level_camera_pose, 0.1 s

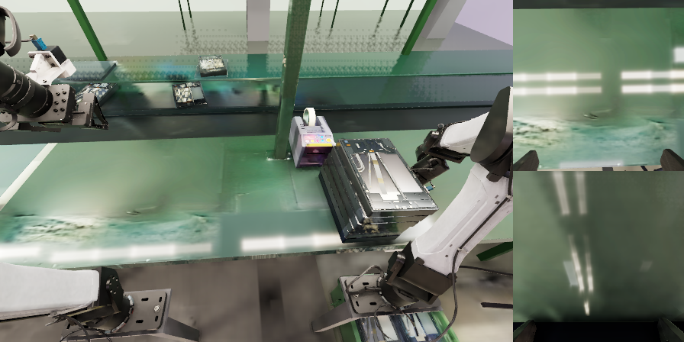R 403 565 374, -40 92 -2, 6 1 -100, 94. L -360 263 352, -1 88 48, 100 -1 5, 95. Camera 580, 1 75 66, 100 -1 0
R601641344460592498506501400094 L410566338499588548600499505095

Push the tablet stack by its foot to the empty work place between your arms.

R587644339448585490505491401095
